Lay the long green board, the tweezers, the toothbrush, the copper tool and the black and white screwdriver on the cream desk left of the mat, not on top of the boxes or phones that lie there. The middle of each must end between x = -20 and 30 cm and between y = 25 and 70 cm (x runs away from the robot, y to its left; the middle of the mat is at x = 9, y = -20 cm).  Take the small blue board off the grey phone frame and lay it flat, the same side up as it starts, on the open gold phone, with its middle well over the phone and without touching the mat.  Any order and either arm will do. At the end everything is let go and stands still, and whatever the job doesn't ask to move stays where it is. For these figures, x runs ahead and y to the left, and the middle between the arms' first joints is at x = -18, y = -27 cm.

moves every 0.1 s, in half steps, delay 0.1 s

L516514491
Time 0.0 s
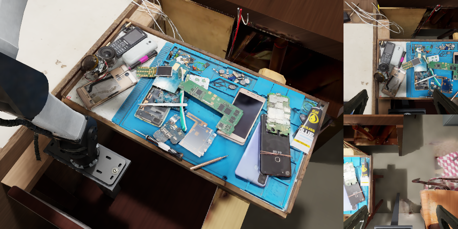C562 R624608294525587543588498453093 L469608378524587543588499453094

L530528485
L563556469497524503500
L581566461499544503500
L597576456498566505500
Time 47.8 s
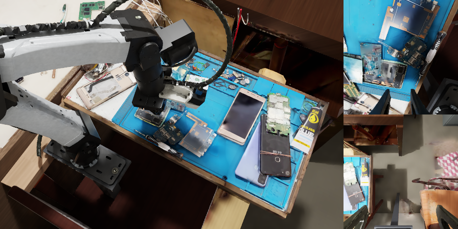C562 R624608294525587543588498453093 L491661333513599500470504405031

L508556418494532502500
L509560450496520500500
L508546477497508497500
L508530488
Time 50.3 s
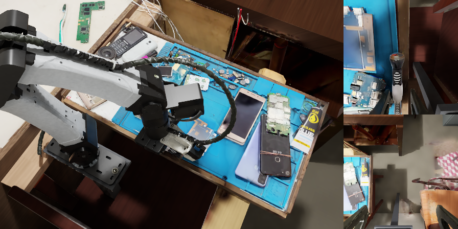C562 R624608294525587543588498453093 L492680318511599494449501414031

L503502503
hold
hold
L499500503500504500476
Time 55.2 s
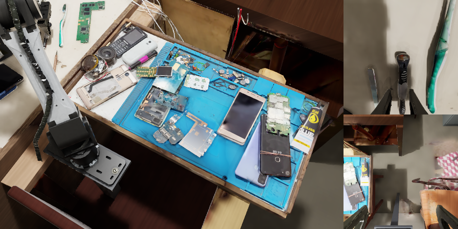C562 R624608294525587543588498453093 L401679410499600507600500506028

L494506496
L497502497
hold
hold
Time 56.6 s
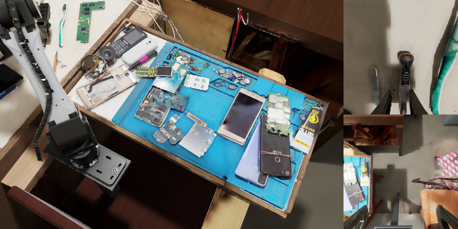C562 R624608294525587543588498453093 L399680409498600506600501509028

hold
hold
hold
L504478498
L507456497500502500500
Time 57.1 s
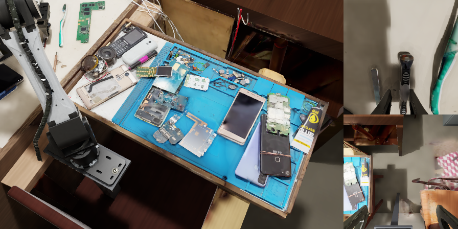C562 R624608294525587543588498453093 L399679410498600506600501509028

L533420481500520500500
L560392463500538500500
L606392437500560500500
L641408418500576500500
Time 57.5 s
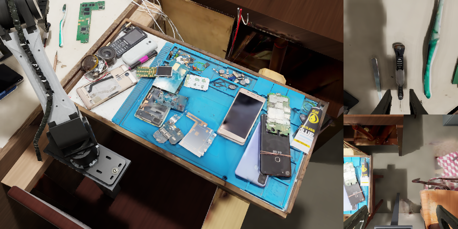C562 R624608294525587543588498453093 L403671408498600505600501501028

L663450399497588499536
L663480397496594500536
L656494402498598501520
L651494411502600499500
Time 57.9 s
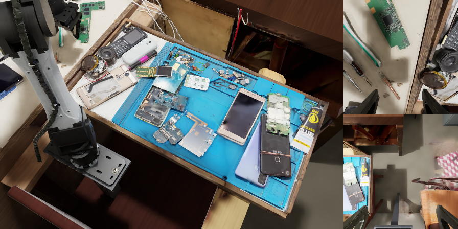C562 R624608294525587543588498453093 L428663393501600502591500458063

L649492416504600500500
L649492416506600499500
L648494414506600499500
L647496411504598500500
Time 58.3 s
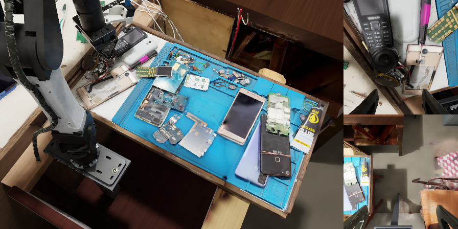C562 R624608294525587543588498453093 L454662379502600501557500418064

L645500412503594501500
L644502410502590499500
L638510410502582499500
L632516413502576499500
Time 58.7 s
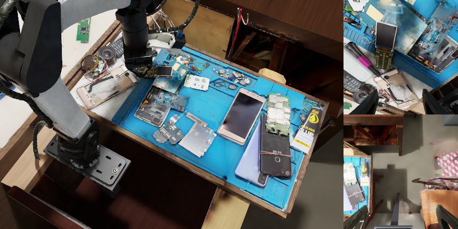C562 R624608294525587543588498453093 L481661365503600501507501400064

L614530427500562500500
L602540443500550500500
L573542468503534497500
L555540485505524496500
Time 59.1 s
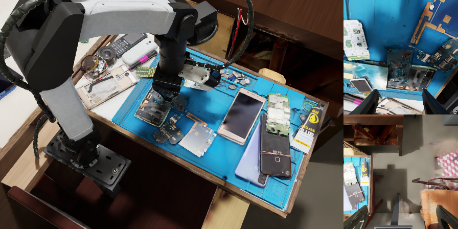C562 R624608294525587543588498453093 L499667352500600498472498404064

L530526498504514494500
L514516498503508497500
L504508498503506497500
L500506496
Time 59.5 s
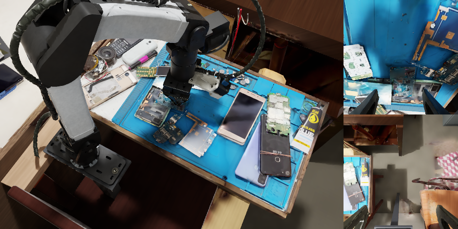C562 R624608294525587543588498453093 L504670351502600500467501406064

L497506493
L494506492
L495504493
hold
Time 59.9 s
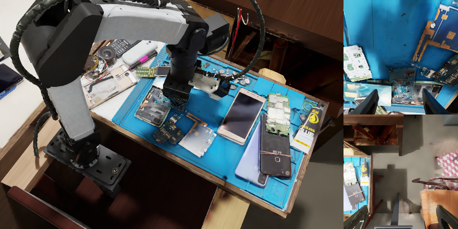C562 R624608294525587543588498453093 L504671351502600500465501406064

hold
hold
L499496498
L500496500
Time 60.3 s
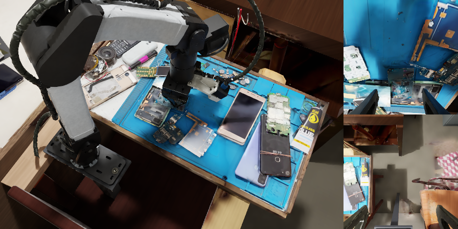C562 R624608294525587543588498453093 L504671351502600500464501407064

hold
hold
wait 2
L500512500
L500526500
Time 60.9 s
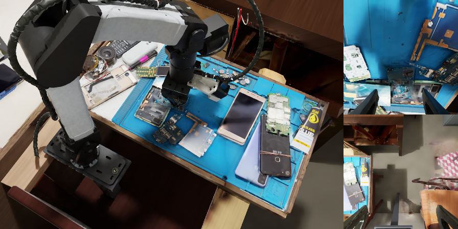C562 R624608294525587543588498453093 L504671351502600500464501407064

L500540500
L500548500498498501500
L503546503
L503542503
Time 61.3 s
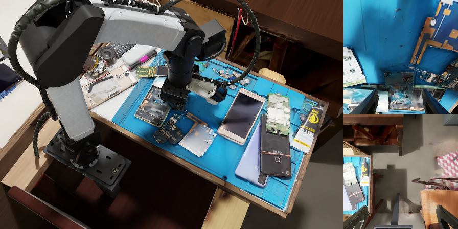C562 R624608294525587543588498453093 L503675350503600501464502407064

L503534503
L503526503
L503520501
L500518500
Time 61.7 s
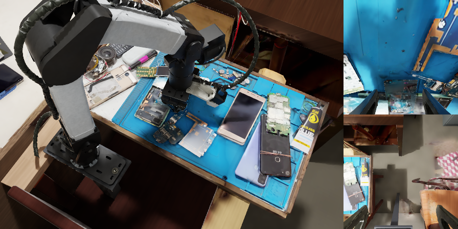C562 R624608294525587543588498453093 L504678351504600501464503407064

L497516499
L497516497
L495516498497498503500
L497514497
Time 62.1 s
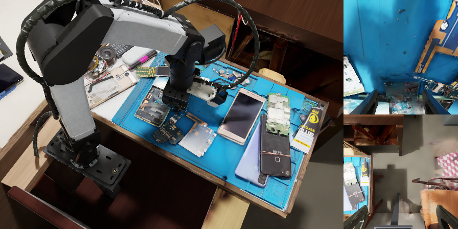C562 R624608294525587543588498453093 L504679351503600501464502407064

L497508499
hold
hold
hold
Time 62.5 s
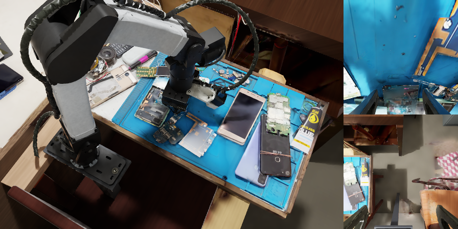C562 R624608294525587543588498453093 L504680350502600501464501407064

L499500498498498501473
L499500498498498501473
L499500498498498501485
L502500499500498500492
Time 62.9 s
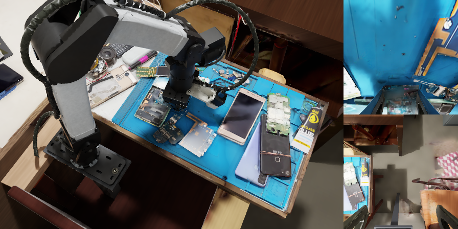C562 R624608294525587543588498453093 L504680351502600501464501407046

L502500499500500500492
L502500499500500500492
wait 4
L500498496
L499496492
L496496485
